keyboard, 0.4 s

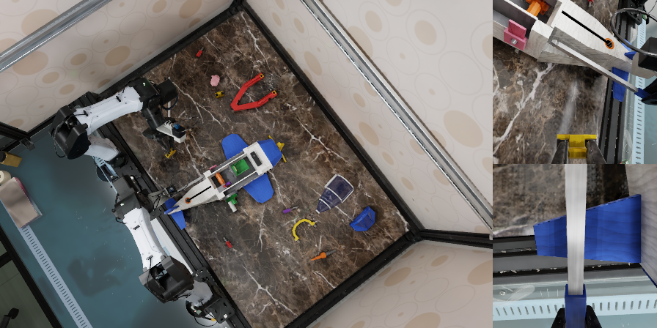R -334 1256 40, 0 100 1, 52 1 -86, 13. L -264 1182 241, 29 67 -69, -58 -45 -68, 14. Camera 1346, 0 99 15, 100 0 0

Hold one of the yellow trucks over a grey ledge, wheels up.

R> d6 w3 x4 L> x14
